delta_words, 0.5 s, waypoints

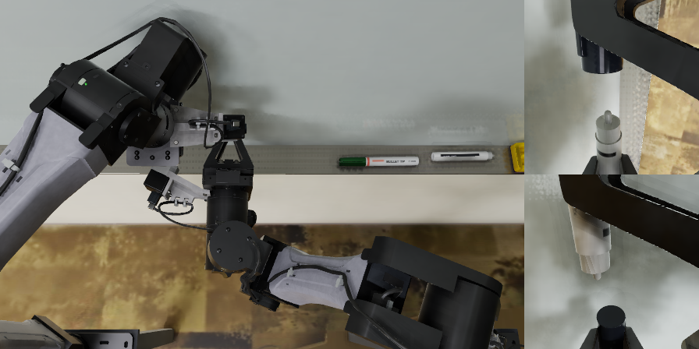R -42 610 249, 0 -4 100, 6 -100 -4, 18. L -133 605 253, -1 94 33, 0 33 -94, 16. Camera 787, 1 96 29, 100 -1 0

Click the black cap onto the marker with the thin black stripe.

R left 16 down 7 ccw 5 tipright 1 close 18 L left 1 tipaway 0 close 16
